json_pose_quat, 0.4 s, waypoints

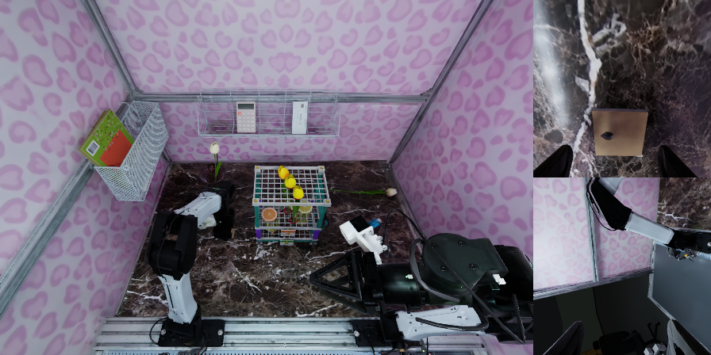R 25 -32 471, 8 92 -38, -4 -38 -92, 67. L 342 228 30, 0 -1 -100, 100 -4 0, 66. Camera -81 59 886, 63 1 -77, 0 -100 -1
{"right": {"position": [0.025, -0.032, 0.471], "rotation": [0.554, -0.831, 0.037, -0.024], "gripper": 0.067}, "left": {"position": [0.342, 0.228, 0.030], "rotation": [0.002, 0.720, 0.694, -0.004], "gripper": 0.066}}

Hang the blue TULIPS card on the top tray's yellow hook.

{"right": {"rotation": [0.554, -0.831, 0.038, -0.024], "gripper": 0.068}, "left": {"position": [0.344, 0.230, 0.013], "rotation": [0.002, 0.720, 0.694, 0.003], "gripper": 0.067}}
